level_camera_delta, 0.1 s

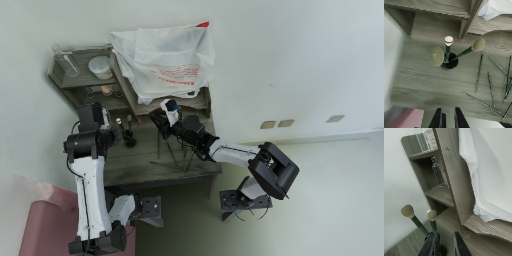R -156 716 429, -84 5 54, 53 26 81, 23. L -296 702 342, -11 86 50, 96 -3 27, 16. Camera 965, -2 88 47, 100 2 0

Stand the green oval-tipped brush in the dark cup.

R545513499482505488501 L515509515498479500499
